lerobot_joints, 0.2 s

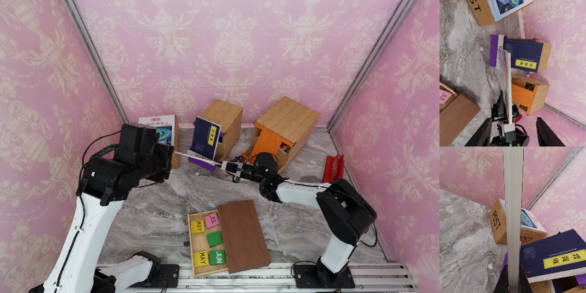R joints 37 103 53 44 -32 -37, 348 63 206, 37 93 -9, 79 -26 56, 7. L joints -20 67 98 -74 -1 -92, 257 211 374, 69 -23 -68, 66 -20 73, 49. Camera -122 61 885, 63 0 -77, 0 -100 0
{"right_j1.pos": 36.8, "right_j2.pos": 102.9, "right_j3.pos": 53.3, "right_j4.pos": 44.1, "right_j5.pos": -31.7, "right_j6.pos": -36.8, "right_grip.pos": 7, "left_j1.pos": -20.5, "left_j2.pos": 67.1, "left_j3.pos": 98.0, "left_j4.pos": -74.2, "left_j5.pos": -1.5, "left_j6.pos": -92.3, "left_grip.pos": 54}

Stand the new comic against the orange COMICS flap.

{"right_j1.pos": 29.4, "right_j2.pos": 96.5, "right_j3.pos": 50.2, "right_j4.pos": 43.8, "right_j5.pos": -44.4, "right_j6.pos": -30.5, "right_grip.pos": 0, "left_j1.pos": -19.7, "left_j2.pos": 68.3, "left_j3.pos": 96.9, "left_j4.pos": -77.7, "left_j5.pos": -0.6, "left_j6.pos": -91.4, "left_grip.pos": 54}
